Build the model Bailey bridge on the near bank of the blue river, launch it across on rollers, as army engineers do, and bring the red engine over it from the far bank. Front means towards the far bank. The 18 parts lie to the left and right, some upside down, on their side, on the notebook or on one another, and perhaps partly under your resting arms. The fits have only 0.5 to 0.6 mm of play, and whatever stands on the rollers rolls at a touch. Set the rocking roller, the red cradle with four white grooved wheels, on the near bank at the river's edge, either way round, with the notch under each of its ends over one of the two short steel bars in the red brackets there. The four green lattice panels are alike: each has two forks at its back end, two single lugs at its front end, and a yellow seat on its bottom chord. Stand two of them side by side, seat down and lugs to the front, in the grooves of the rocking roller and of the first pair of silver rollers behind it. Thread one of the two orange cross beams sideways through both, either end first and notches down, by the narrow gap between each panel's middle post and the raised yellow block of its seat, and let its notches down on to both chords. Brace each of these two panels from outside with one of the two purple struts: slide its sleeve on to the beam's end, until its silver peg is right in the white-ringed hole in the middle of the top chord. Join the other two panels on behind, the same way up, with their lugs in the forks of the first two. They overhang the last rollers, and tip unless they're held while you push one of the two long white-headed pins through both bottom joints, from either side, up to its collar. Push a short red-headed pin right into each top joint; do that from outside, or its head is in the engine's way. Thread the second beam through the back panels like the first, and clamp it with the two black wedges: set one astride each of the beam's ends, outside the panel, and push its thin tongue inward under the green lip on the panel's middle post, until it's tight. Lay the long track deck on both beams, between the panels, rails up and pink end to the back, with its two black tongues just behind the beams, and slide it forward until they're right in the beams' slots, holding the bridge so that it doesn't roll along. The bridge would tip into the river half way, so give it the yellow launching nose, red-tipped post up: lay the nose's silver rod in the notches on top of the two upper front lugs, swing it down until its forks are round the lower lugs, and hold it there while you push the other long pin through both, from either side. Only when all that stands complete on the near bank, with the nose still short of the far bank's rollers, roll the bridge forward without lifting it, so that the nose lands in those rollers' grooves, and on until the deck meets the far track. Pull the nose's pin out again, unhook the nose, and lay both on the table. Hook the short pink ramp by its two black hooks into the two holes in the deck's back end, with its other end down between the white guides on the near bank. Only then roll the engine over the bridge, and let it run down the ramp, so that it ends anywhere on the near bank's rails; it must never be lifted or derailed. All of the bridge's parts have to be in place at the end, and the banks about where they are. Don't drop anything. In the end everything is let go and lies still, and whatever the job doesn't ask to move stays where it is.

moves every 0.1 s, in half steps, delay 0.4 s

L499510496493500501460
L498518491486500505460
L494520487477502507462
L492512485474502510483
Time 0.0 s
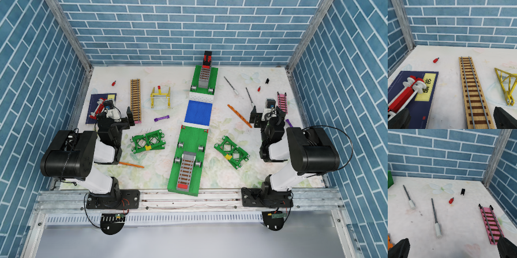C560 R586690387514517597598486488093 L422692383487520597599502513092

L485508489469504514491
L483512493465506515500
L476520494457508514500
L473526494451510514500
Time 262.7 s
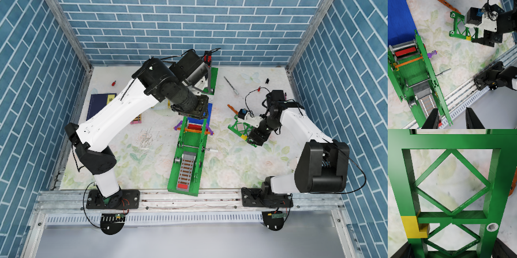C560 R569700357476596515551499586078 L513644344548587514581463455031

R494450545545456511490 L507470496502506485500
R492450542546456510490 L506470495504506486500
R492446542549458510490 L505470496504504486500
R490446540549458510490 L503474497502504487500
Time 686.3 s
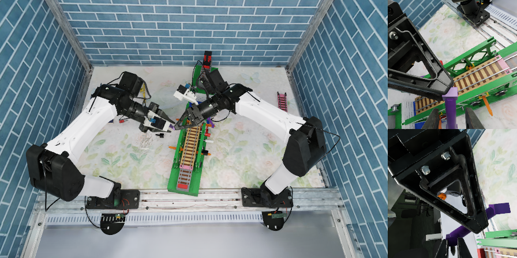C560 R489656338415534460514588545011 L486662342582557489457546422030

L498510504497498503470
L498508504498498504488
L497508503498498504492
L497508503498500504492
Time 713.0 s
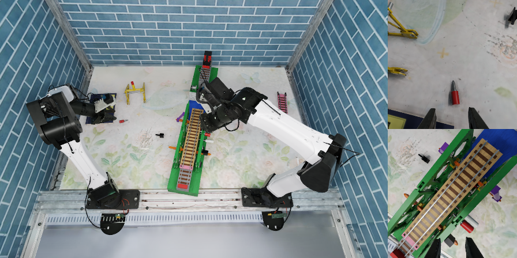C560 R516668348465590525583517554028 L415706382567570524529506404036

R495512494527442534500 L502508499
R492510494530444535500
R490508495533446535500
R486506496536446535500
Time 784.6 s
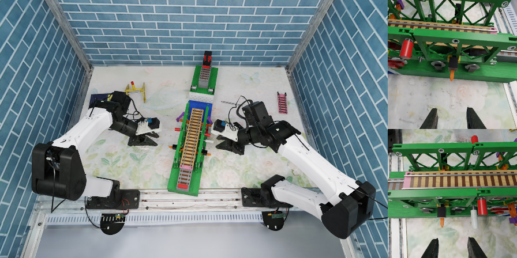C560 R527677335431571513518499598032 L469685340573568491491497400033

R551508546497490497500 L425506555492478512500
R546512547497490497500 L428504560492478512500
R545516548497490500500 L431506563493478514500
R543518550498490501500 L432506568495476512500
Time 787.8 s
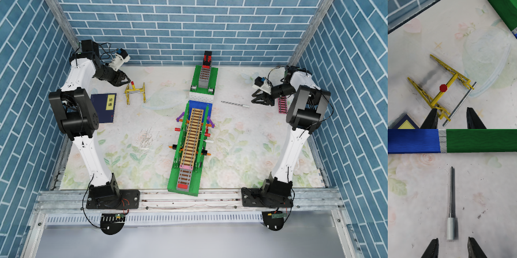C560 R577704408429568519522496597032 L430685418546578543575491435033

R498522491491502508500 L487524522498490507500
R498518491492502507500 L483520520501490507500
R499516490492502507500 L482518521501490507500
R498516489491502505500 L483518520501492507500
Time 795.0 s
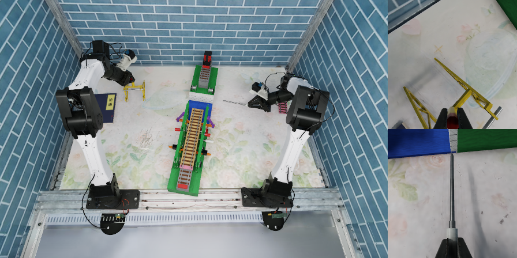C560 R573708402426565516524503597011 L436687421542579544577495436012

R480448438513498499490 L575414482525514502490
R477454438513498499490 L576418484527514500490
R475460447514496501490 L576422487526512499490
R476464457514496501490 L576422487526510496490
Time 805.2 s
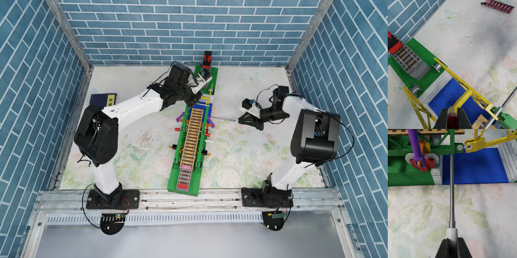C560 R555696371424564515520500598011 L513675392559561553555518418012

hold
L500496500
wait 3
L500496500
L500494500502498499490
L499496496
L499494493
L498496489
L497496487503498497490
L494496484
L491496481
L492496478500498497490
L493498477
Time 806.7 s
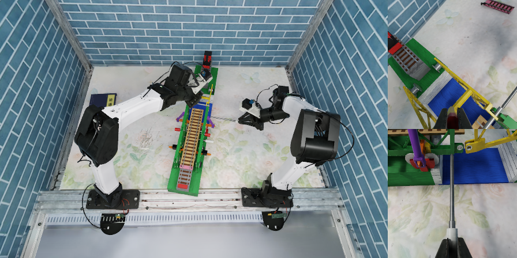C560 R555696371424564515520500598011 L514675392559561553555519418012

L492500475497498500490
L492504475496498501490
L490504482493498501490
L484504488491496502490
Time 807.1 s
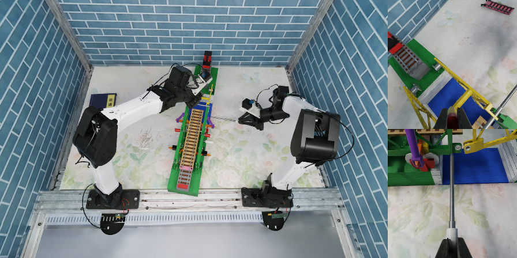C560 R555696371424564515520500598011 L514675391559560554555519419012

L485504489490498501490
L485502492489498502490
L486500493491498502490
L490500495493498501490
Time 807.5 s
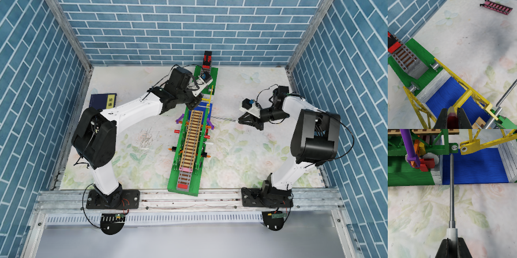C560 R555696371424564515520500598011 L514675390559560554556519419012

L492500497
L492500497
L493500498
L493500498
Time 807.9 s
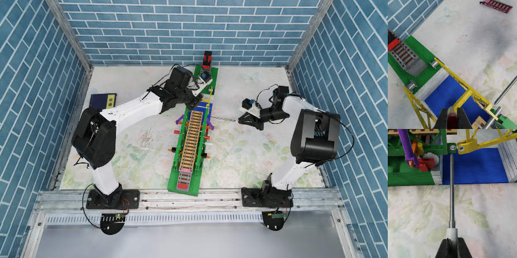C560 R555696371424564515520500598011 L513675389558562553556517419012

L493498498
L495498497
L495498497
L497498497
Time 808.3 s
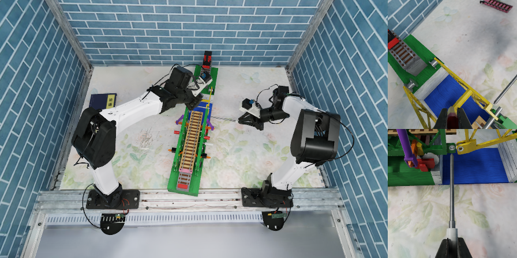C560 R555696371424564515520500598011 L513675389557562553557517419012

L497498497
L497498497
hold
hold
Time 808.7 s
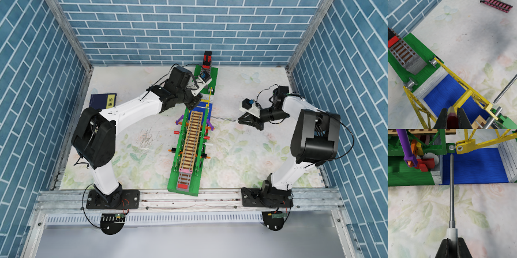C560 R555696371424564515520500598011 L513675389557563553557515419012

hold
hold
hold
hold
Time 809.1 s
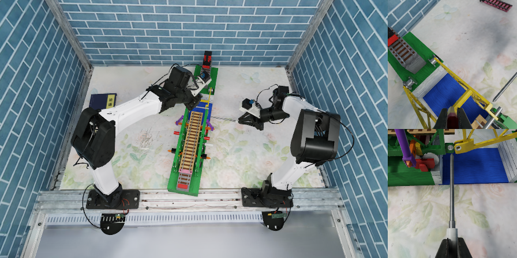C560 R555696371424564515520500598011 L513675389557563552557515419012

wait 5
L500502500498500501490
L500504500
L500504500496500501490
L500506500494500502490
L500506500491500502490
L501504502491502502490
L503504503489502502490
L504508502489500502490
L504516502487500503490
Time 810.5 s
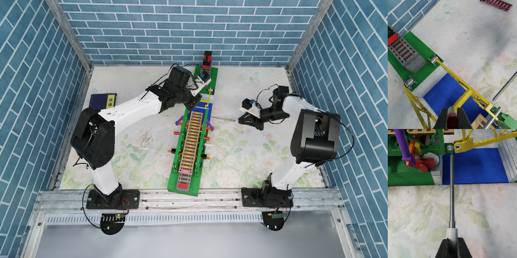C560 R555696371424564515520500598011 L512675388557564552557515419012

L506522500487500503490
L507526502486500505490
L508528503484500503490
L508530503484500503490
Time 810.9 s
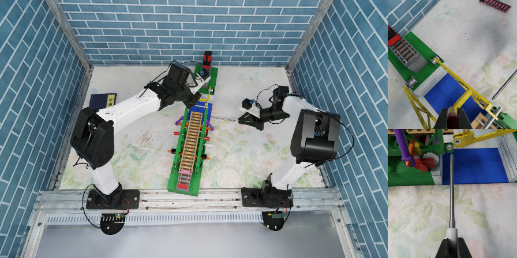C560 R555696371424564515520500598011 L512673389557564551557513419012

L507530502484500503490
L506530500484500503490
L506532500484502503490
L507532502483502505490
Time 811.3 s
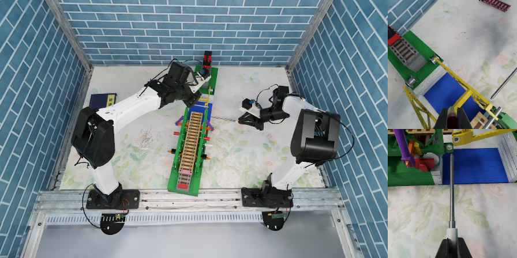C560 R555696371424564515520500598011 L512672389557566549557512419012

L506530500484502503490
L505524496484500503490
L505520496487500503490
L505520496487500503490
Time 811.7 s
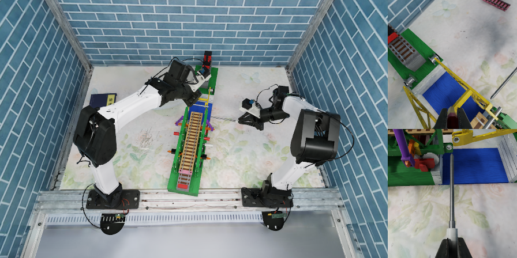C560 R555696371424564515520500598011 L512673390557567547557510418012

L504520499487500503490
L504522499487500503490
L503520497489500502490
L502514499490500501490
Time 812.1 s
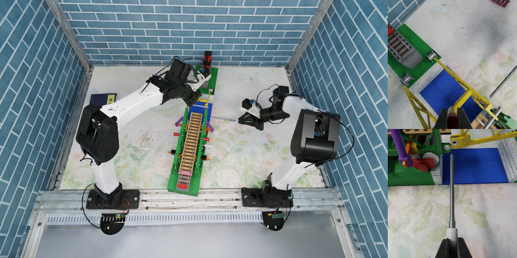C560 R555696371424564515520500598011 L512674390556570545557507418012

L499508498491500502490
L500504500493500501490
L501500502496500501490
L501498502496500501490
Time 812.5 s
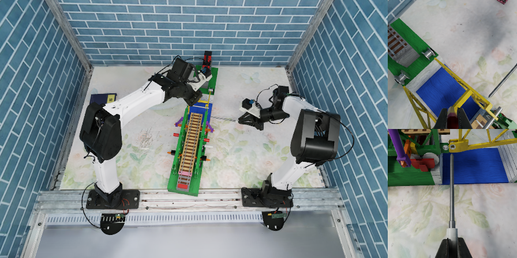C560 R555696371424564515520500598011 L513676390555572541557504418012

L501500504
L501500504
L500500506
L501498504
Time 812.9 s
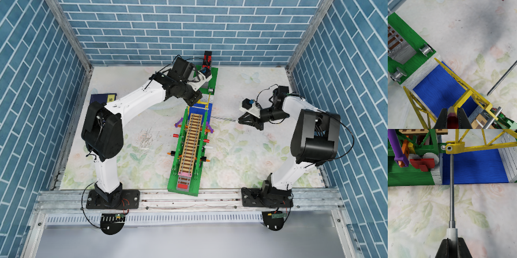C560 R555696371424564515520500598011 L513677389555574538557501418012

L501496504
L501498504
L501498504
L500498506
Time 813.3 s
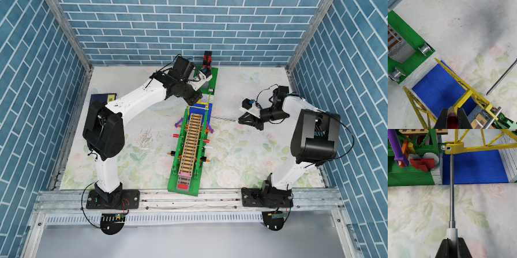C560 R555696371424564515520500598011 L513677390554575537557500418012

L501498504
L500498503
hold
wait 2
L500498500
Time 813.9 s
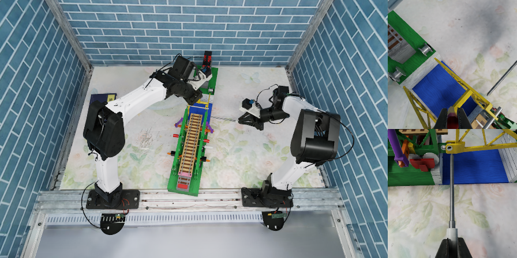C560 R555696371424564515520500598011 L513677390554575537557500418012

L500496500500500500490
L500492500
L498490501
L497490500
L499494498500500500490
L503494497503502500490
L502496496
L503496495
L502496493
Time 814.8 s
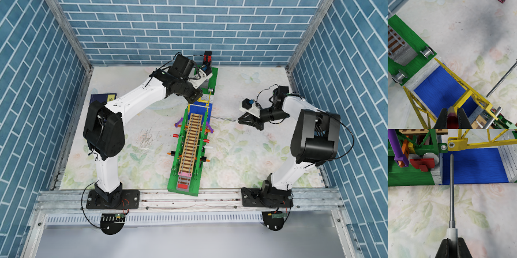C560 R555696371424564515520500598011 L513675391555574538557500418012

L502496493504502499490
L499496493506500500490
L498496491507500499490
L496494490507500499490
L496488490507500499490
L499478490510500499490
L499474490511502498490
L498476486511502498490
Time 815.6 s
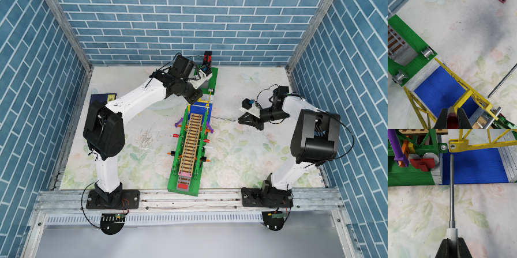C560 R555696371424564515520500598011 L513677391555574538557500418012

L498476486511502498490
L498474486511502498490
L499472487513502497490
L499474487513502497490
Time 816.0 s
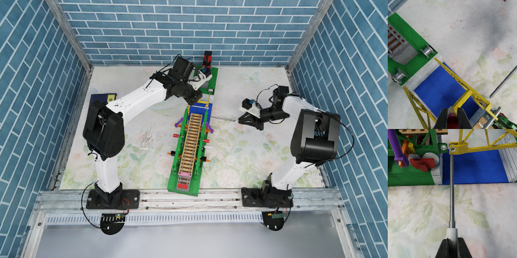C560 R555696371424564515520500598011 L513677391554574539557501418012

L499474487511502498490
L499474487511502498490
L501474486511502498490
L500476484511502498490
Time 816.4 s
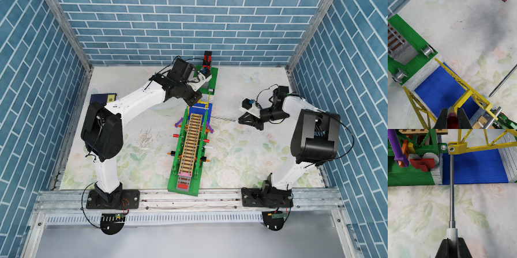C560 R555696371424564515520500598011 L512677390555573540557502418012

L501476486513502497490
L499476487514500498490
L499476487513500499490
L498474486511502498490
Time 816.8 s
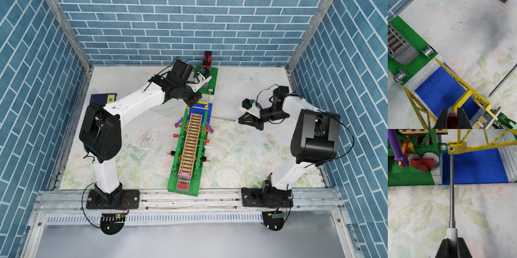C560 R555696371424564515520500598011 L512677389555572542557503418012

L498476486511502498490
L497476484511502498490
L498476486511502498490
L500476484511502498490
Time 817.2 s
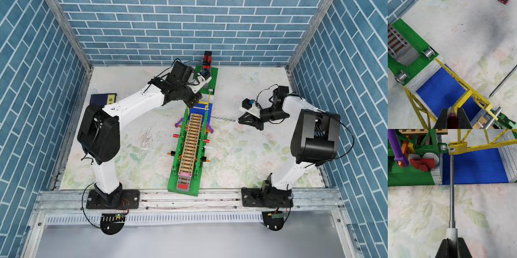C560 R555696371424564515520500598011 L512677389555571544557506418012

L500478484511502498490
L500478484510502499490
L500480484509502498490
L498480486509502498490
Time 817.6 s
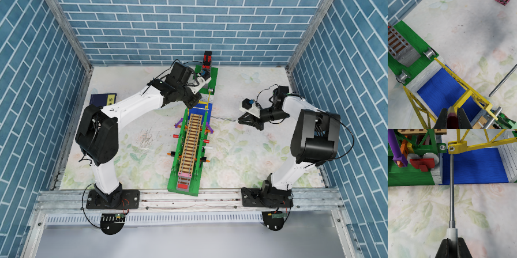C560 R555696371424564515520500598011 L512676388556570545557507418012

L498480486507502499490
L498480486507502499490
L499478487507502499490
L499480490507500499490
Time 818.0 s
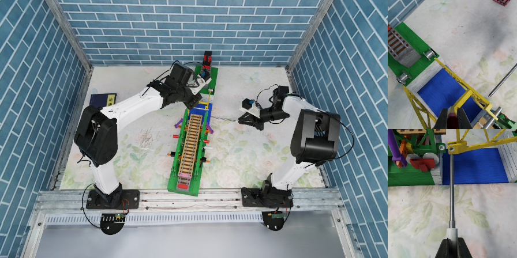C560 R555696371424564515520500598011 L512676388556569546557508418012

L500488494
hold
L498506501
L497506503
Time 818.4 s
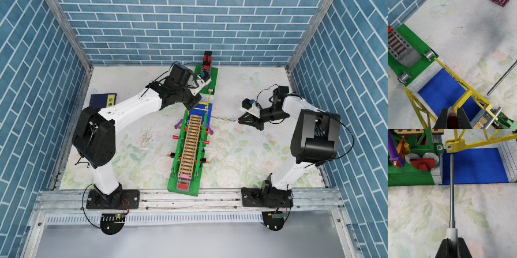C560 R555696371424564515520500598011 L512675387557568547557510418012

L500502503
hold
hold
L500502500497500500490
